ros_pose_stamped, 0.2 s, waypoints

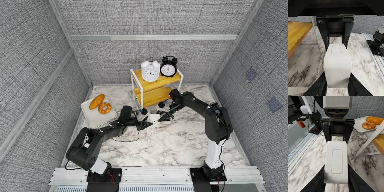R 301 -22 152, -30 82 -49, 95 29 -10, 43. L 284 31 136, 20 -92 -33, -96 -25 10, 41. Camera -120 72 880, 64 0 -77, -1 -100 0
right_pose: {position: {x: 0.3011, y: -0.0222, z: 0.1515}, orientation: {x: -0.535, y: -0.676, z: -0.266, w: 0.431}}
right_gripper: {position: 0.0428}
left_pose: {position: {x: 0.2844, y: 0.0309, z: 0.1360}, orientation: {x: 0.664, y: -0.475, z: 0.429, w: 0.386}}
left_gripper: {position: 0.0410}

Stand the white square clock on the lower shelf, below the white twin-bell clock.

right_pose: {position: {x: 0.3012, y: -0.0223, z: 0.1516}, orientation: {x: -0.535, y: -0.676, z: -0.266, w: 0.431}}
right_gripper: {position: 0.0000}
left_gripper: {position: 0.0000}
